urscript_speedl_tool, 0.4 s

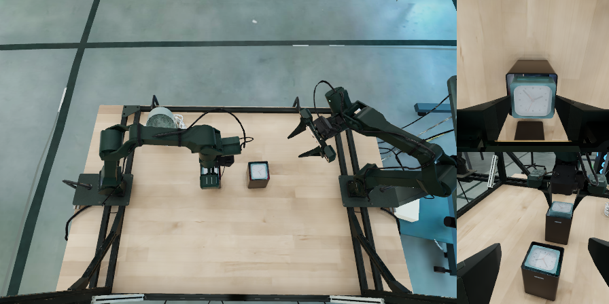R 227 806 384, -87 34 -37, -39 0 92, 69. L -61 937 351, 0 100 -1, -6 1 100, 61. Camera 1056, 1 91 41, 100 -1 0

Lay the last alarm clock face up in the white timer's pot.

speedl(in_tool([0.000, 0.000, 0.000, 0.00, 0.00, 0.00]), a=5) # right
rq_move(33) # right
speedl(in_tool([0.001, 0.001, 0.004, 0.00, 0.01, -0.01]), a=5) # left
rq_move(10) # left
